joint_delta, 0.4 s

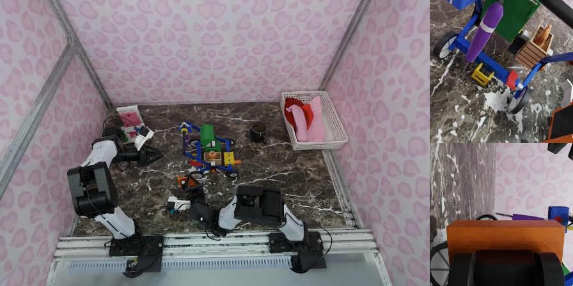R joints 79 123 48 63 61 -81, 222 101 97, 94 31 -11, 10 4 99, 68. L joints 14 95 63 -52 63 53, 326 231 156, 25 -85 -46, -75 -47 46, 31. Camera -178 11 986, 55 -1 -83, -2 -100 0

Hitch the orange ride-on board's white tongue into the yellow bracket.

R497500514539529484459 L561567551356473437501
